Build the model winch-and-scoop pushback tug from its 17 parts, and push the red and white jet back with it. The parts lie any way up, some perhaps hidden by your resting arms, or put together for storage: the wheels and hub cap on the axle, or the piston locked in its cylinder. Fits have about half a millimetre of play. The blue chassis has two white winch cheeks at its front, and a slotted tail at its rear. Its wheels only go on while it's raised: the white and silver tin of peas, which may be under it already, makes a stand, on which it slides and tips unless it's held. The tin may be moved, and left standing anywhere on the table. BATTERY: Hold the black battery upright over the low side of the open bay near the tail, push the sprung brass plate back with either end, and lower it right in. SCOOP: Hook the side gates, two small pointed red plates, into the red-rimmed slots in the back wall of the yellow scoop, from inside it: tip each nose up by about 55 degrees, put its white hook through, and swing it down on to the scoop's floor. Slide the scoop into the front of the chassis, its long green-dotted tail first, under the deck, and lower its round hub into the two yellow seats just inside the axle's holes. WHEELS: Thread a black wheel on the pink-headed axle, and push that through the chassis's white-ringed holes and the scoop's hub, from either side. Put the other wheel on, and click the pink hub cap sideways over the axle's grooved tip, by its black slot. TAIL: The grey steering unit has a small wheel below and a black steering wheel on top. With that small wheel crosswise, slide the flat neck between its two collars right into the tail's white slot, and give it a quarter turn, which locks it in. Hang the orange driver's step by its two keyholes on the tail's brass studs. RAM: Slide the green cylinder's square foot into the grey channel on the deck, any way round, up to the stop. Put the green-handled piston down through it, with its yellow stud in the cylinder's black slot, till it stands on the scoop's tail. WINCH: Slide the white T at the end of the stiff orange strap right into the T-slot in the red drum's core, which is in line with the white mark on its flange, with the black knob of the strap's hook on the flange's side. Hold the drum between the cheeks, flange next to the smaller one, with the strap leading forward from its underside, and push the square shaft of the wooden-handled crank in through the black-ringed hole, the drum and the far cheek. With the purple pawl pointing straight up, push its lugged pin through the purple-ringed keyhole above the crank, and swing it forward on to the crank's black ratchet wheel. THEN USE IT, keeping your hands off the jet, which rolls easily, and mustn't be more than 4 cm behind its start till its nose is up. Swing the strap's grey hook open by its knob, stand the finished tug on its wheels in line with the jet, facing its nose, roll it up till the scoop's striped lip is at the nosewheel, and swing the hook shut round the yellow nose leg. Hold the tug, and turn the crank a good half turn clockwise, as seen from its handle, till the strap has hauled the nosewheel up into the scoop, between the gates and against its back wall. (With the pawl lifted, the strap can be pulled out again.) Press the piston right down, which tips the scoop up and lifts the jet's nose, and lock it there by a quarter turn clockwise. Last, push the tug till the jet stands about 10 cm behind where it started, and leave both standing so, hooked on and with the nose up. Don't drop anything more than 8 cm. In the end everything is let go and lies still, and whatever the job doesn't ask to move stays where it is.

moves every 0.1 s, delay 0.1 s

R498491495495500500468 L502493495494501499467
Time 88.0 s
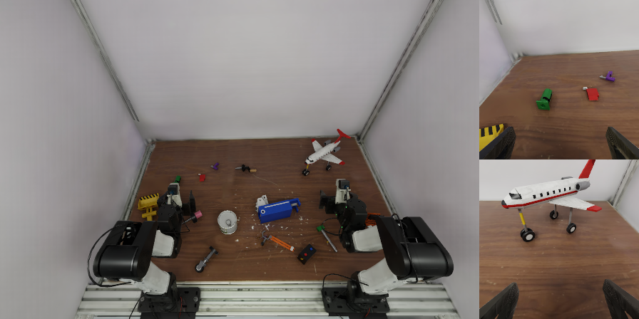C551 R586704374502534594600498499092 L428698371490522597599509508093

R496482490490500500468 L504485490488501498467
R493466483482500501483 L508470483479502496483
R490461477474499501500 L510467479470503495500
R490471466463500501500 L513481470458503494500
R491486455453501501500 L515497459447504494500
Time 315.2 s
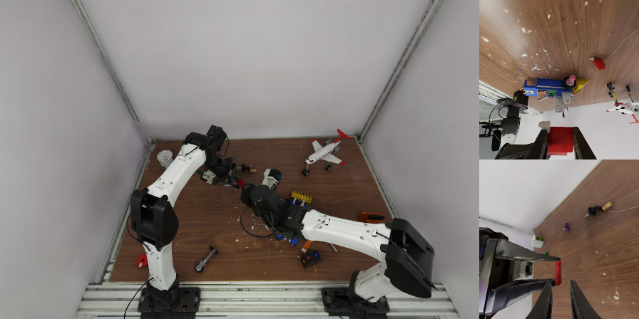C551 R496670359459542581564576492022 L490675364554584495522492597026

R499496501
R499497501
R499497501
R500497501
R500497501
R500497500
R500498500
hold
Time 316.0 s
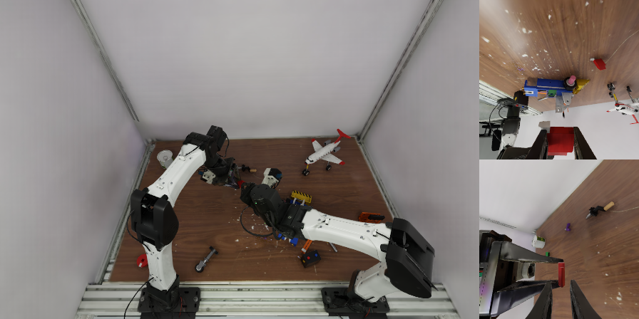C551 R496670360459541581563577493022 L490675364554584495522492597026

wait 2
R499502503
R497504506
R497504506
R496505507501500500500
R496505507
R496504506
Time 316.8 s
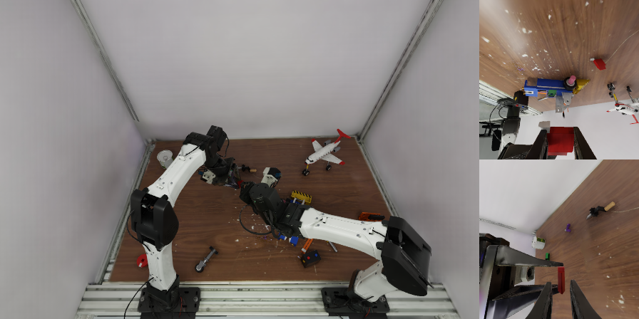C551 R495671362459541582562578492022 L490675364554584495522492597026

R496504506
R496502506
R497501505
R498501503
R499502502501499499492
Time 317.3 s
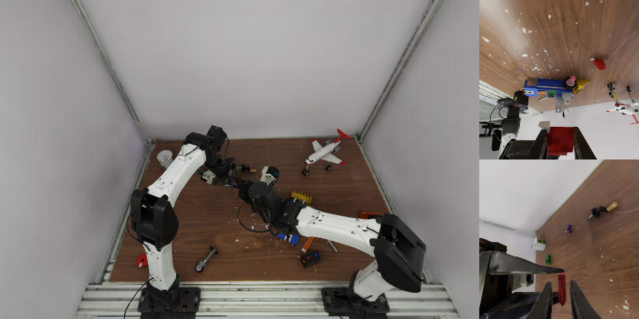C551 R494672363459541582562578492022 L490675364554584495522492597026

R498502501500499499492
R499502501500499499488
R499502501500499499490
R499500500501499499493
R499500500501499500494
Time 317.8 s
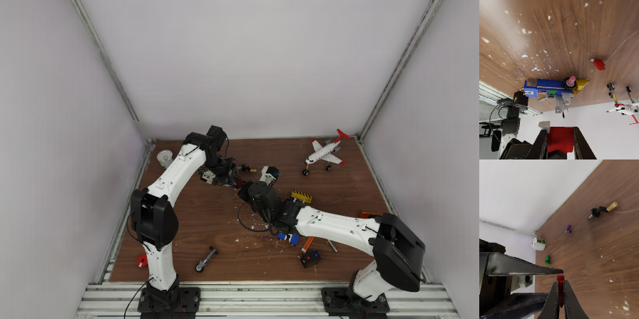C551 R494672364459541582562578492008 L490675364553584495522492597026

R499500500501499500495
R499500499500499500495
hold
hold
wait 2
L500500500500500500514
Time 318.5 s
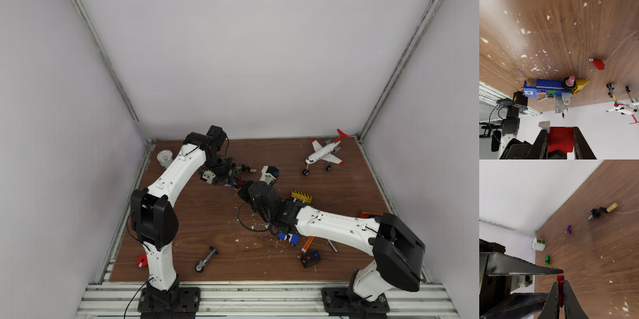C551 R494672364459541582562578492008 L490675364554584495522491597026

L500500500500500500509
L500500500500500500505
R502501500
R502502500
R502502500
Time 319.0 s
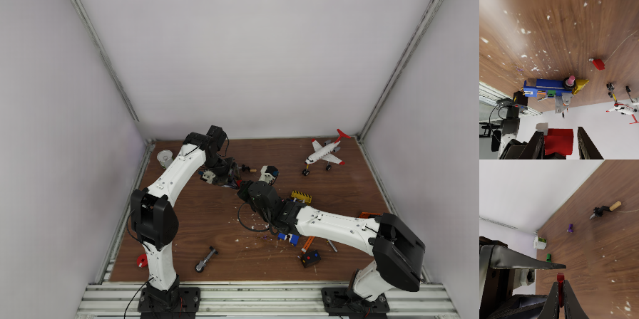C551 R493672364457540581562578493008 L490675364554584495522491597034

R502502500
R502502500
R502502501
R502502501
R502502500
R502502500
R502501500
R502501500
R502502500
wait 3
L495492501
L490485501
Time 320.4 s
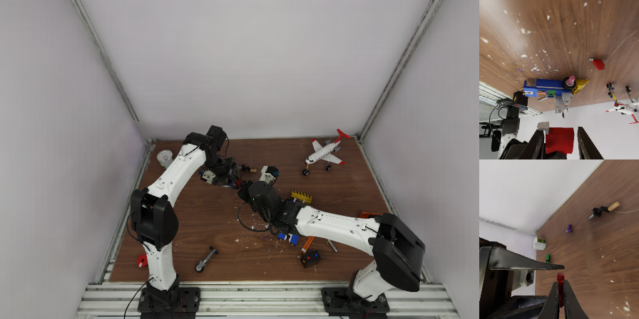C551 R494672364458540581562578493008 L490675364554584495522492597034

L486477501
L483474503
L486483502
L492494499
L497501498497501500500
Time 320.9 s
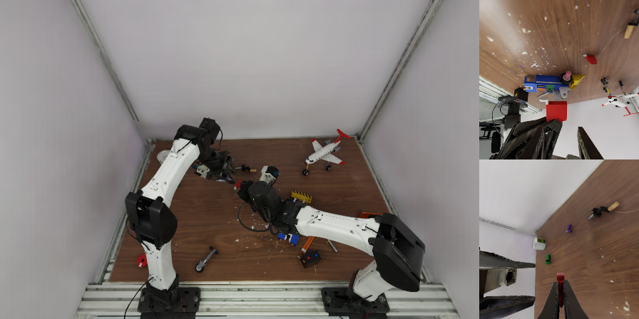C551 R494672364458541581562578493008 L486667365554584498522489597034

L499502499
hold
hold
hold
L500499502
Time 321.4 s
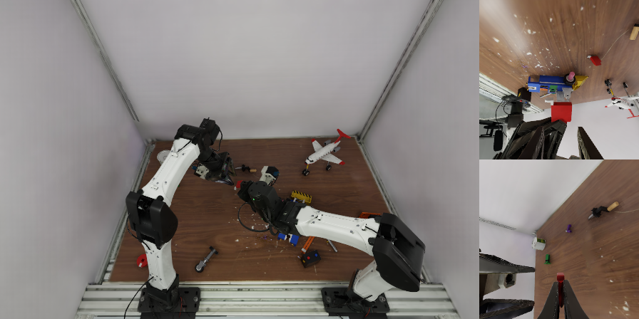C551 R494672364458541581562578493008 L486668364553585495523491597034

L500498502
L500498501
hold
hold
hold
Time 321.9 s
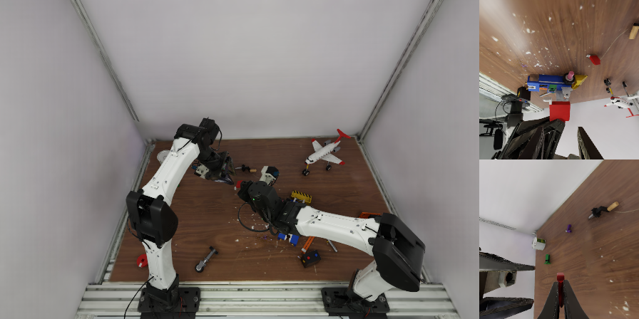C551 R494672364458541581562578493008 L486668364554584495523491597034

R513499497497501497494 L502492500504501500540
R527500494493503495494 L505484499509503499540
R550499490487505491494 L515486495517510502538
R566496486483507489494 L525491491524516505518
R575499482479507486494 L534500487530523510510
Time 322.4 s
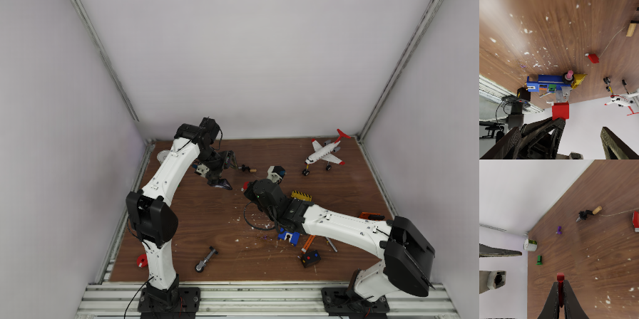C551 R503672363464549580566573485008 L487667364553585497527487595086

R577504478476507484494 L538509487534525513500
R576506476475506483494 L537516493536526515500
R577506474474506483494 L536518498537525516500
R578506472474506483494 L536516502539525516500
R578504471474505482494 L536514503540525515500
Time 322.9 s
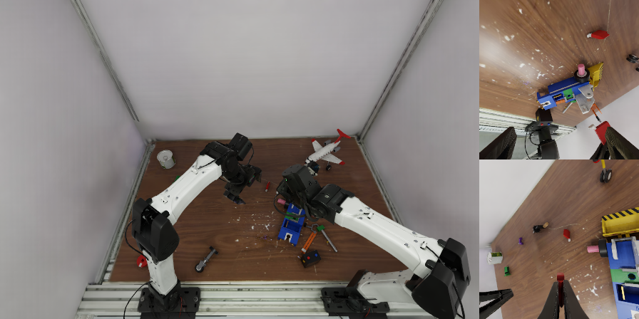C551 R534672359486573567574553458008 L504675354540592507562468571091

R577503470473504482494 L536511503540525515500
R577502469473503483494 L537508505540525514500
R575501468474502483494 L538507505541525513500
R574503468473501483494 L538510505540525514500
R561502471476500486494 L539513504539525514500
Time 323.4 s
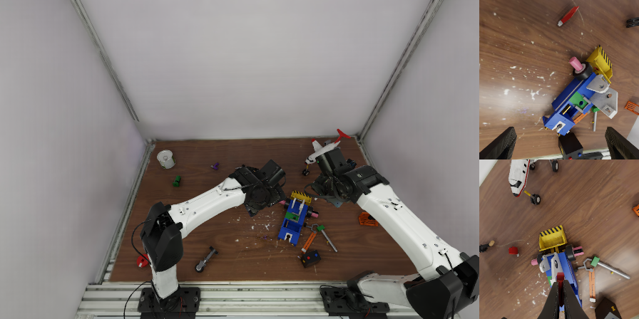C551 R570672352512590541573520435008 L520686348528591532591464523091

R550502476478499488494 L542514505539525514500
R527501482485497492494 L543517504539525515500
R512500487490496495494 L543518503539525515500
R503498492495496497494 L541518503537523514500
R502497495497497498494 L539518503535521512500
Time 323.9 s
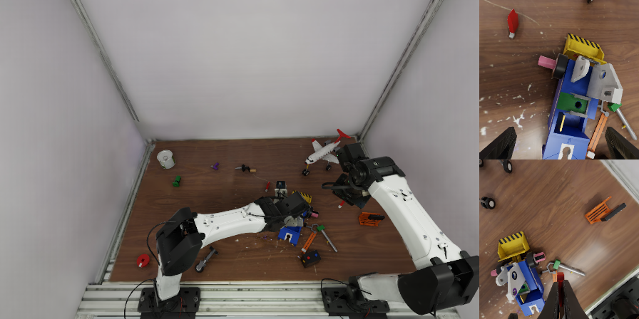C551 R582673347521595525574502432008 L535698344527580553596484476091

R502496497498498498494 L530520506528515507500
R502496498 L521521507522510504500
R501496499 L512509508516504500500
R501498499 L509497508512501497500
L508489505510500496500
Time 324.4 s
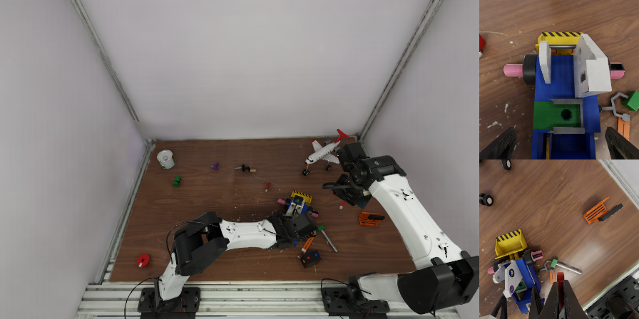C551 R582672346521595524575500433008 L542708344529572563591499458091

L507489504508499496500
L504492502507499497500
L503493501506498497500
L502494500505499498500
L502495501503499498500
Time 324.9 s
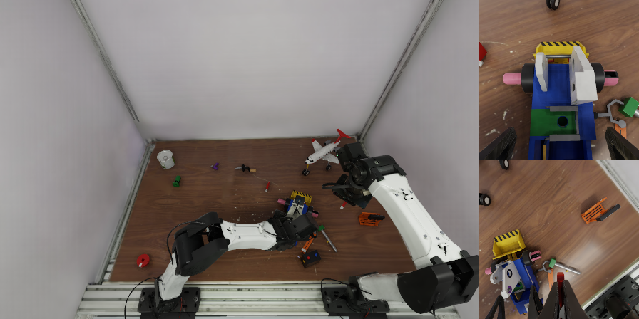C551 R583672346522595524575499433008 L543707345531568566591499458091

L501495502
L500497501
L499498500
hold
hold
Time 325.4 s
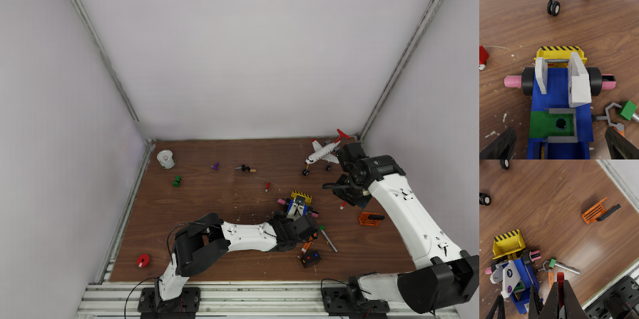C551 R583672346522595524575499434008 L543706345531566568591499459091

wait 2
L504502507
L508506513501500500500
L508507513
L511510515
L509513516
L509512516
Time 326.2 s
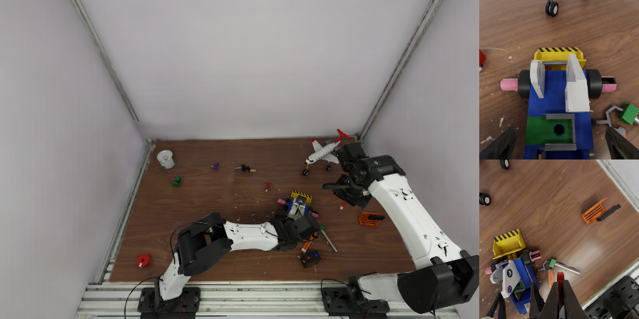C551 R583672346522595524575499434008 L545707347531566569591500459091

L509511514
L509510513
L509508510
L509508510
L509509510
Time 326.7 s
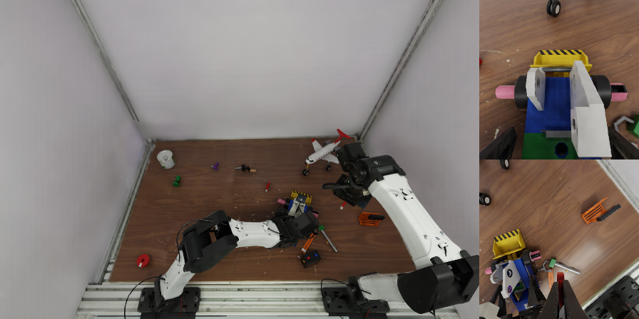C551 R583672346522595524575499434008 L546710351530565569591501459091

L509510511
L507509509
L506508507
L506506506
L507505505
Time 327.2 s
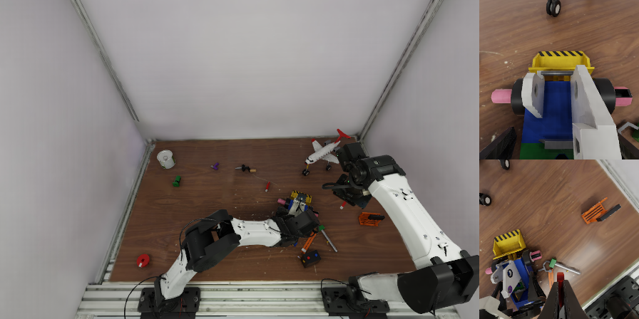C551 R583672346522595524575499434008 L546711352530565569591501459091

L506506505498501499492
L506506505498501499492
L504506504499501499484
L502504502499500500484
L502501501500500500484
L502500500500500500484
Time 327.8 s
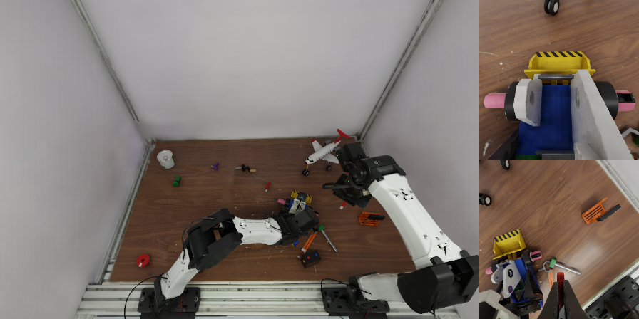C551 R583672346522595524575499434008 L548713353531566569591500459072

L501500499500500500492
L500500499500500500492
L500500499500500500492
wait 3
L499495499
L497490498
L488484493502503498490
L479478488504505497490
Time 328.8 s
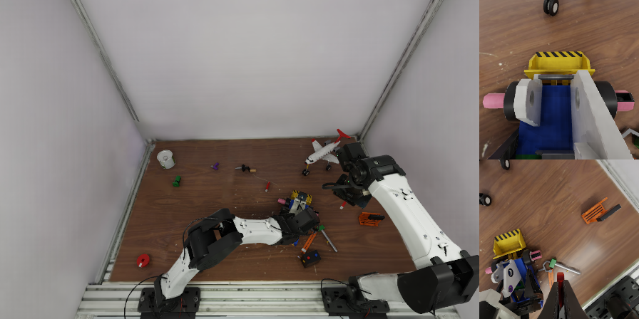C551 R583672346522595524575499434008 L548713354531566569591500459072

R487502500 L466475479507507495490
R473504500 L460471476510509493490
R452507500 L459466476513509491490
R441509499499503501494 L463462476515510489490
R435510498499505501494 L467458477516511486490
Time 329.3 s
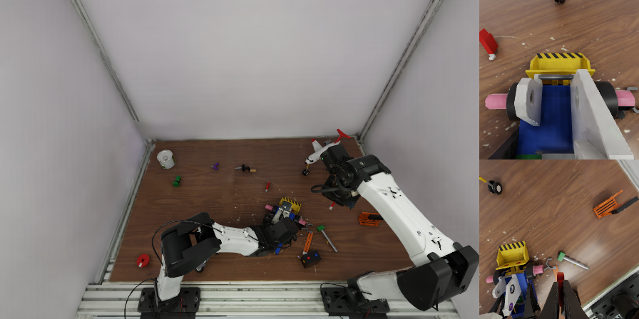C551 R571674347520595525578500438008 L530712344537564568587501451072

R435510496500507500494 L471455476517512484490
R437510496500508499494 L473452477518512482490
R438510496500509499494 L476449478518512481490
R451509496500509499494 L483449482517510481490
R462507496499508498494 L489448487516509480490
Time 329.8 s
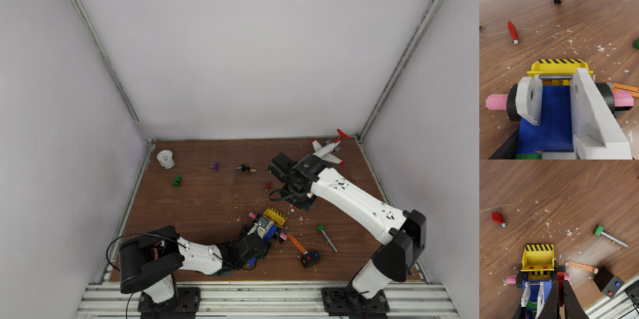C551 R536678347517595526579503439008 L509710331550555567578505437072

R484504496499507497494 L502450495513506480490
R499501496499506497494 L510453500511503481490
R509501495499505496494 L514456504509501483490
R511501496499504496494 L513459504508500484490
R510501496499502496494 L512461504508500485490
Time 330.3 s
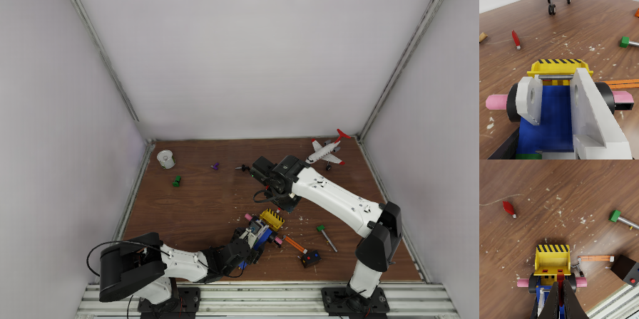C551 R530679347517595525576504435008 L507708329556550566575505434072

R510501496498502496494 L512461504508500485490
R509501496498501496494 L511463504507500485490
R507501497499501497494 L509470504506499487490
R504501499 L506479504504499491490
R502501500 L503488503503499494490
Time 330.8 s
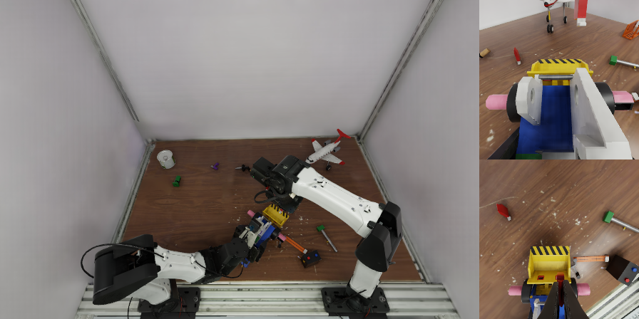C551 R532679346520595524575501434008 L510700329561540568574501433072

L501494502501499497490
L500496502
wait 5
R498505503
R495508506499500501494
R491513511498500501494
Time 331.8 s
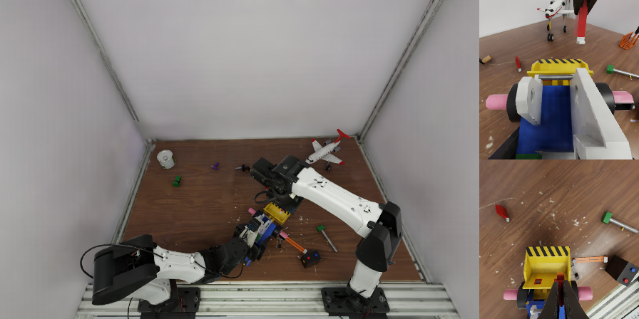C551 R532679346521595524575500434008 L511698330562537569575500433072

R487517514498500502494
R487513514498500503494
R486509513499499504494
R485505512500498505494
R485505512500498506494
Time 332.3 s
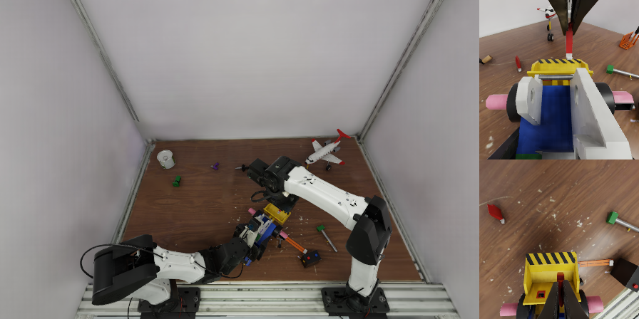C551 R530685349524595521574497433008 L511698330562537569575500433072

R485505511499498505494
R487503510499499505494
R487503509500499505494
R488503508500499505494
R488503509499498505494
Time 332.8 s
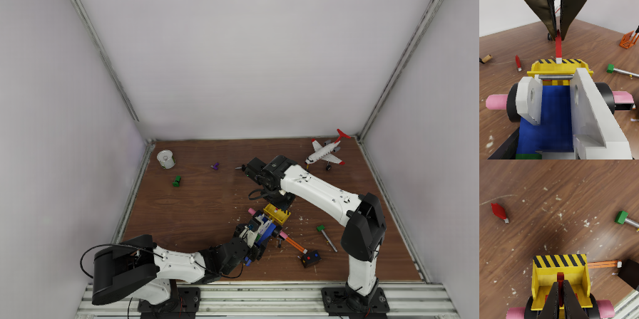C551 R528688351522595521574497433008 L510698330562538569575500433072

R488504508499498504494
R489502507499498504494
R490500505500499504494
R491498505500499505494
R491497505500499505494
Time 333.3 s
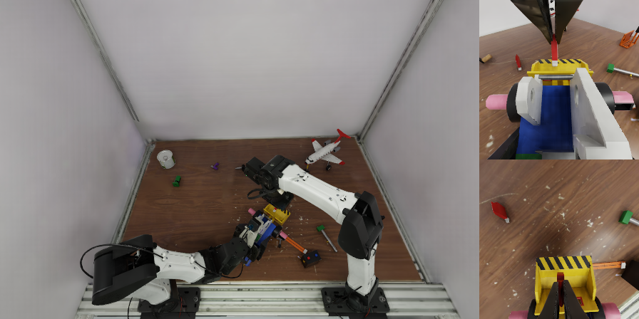C551 R527689352522595520574497433008 L510698330562538569575500433072

R491498504500499505494
R491497504500498504494
R493498503500499503494
R495499502
R498501501
hold
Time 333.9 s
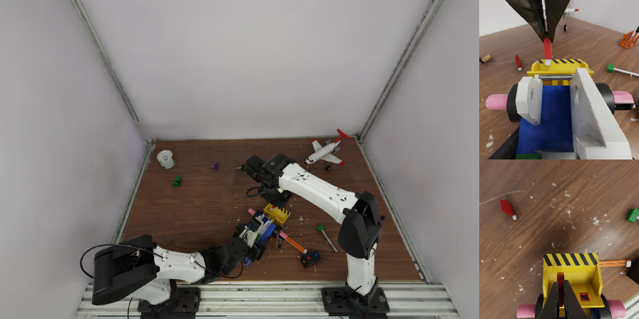C551 R525688353518596520575500434008 L510698330562538569575500433072

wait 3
R499502499
R498504498
R497507497
R497509496499500500494
R499508496
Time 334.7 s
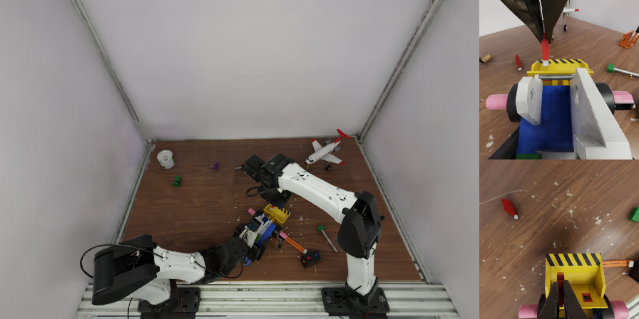C551 R525689354518596521575501434008 L510698330562538569575500433072

R500507495
R500506495
R501506495
R501506495
R501506495
R500504495
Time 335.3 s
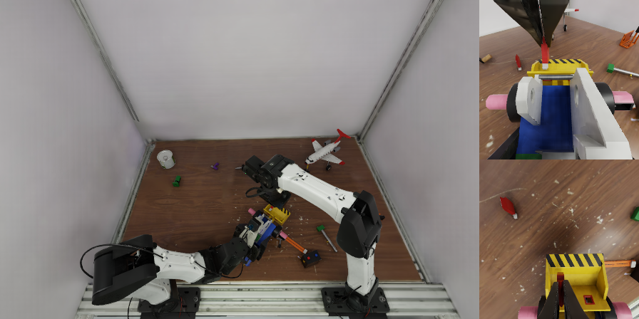C551 R524690354518596520575500434008 L510698330562538569575500433072

R499502497
R499501498
hold
hold
hold
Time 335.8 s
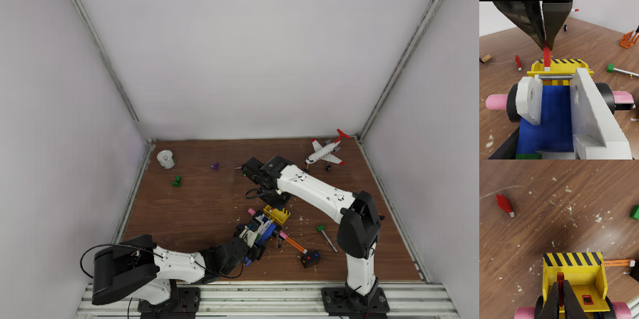C551 R524691353518596519575499434008 L510698330562538569575500433072

R500500499
R499500499
R498500498
R498499498
R498499497
R498499497
R498499497
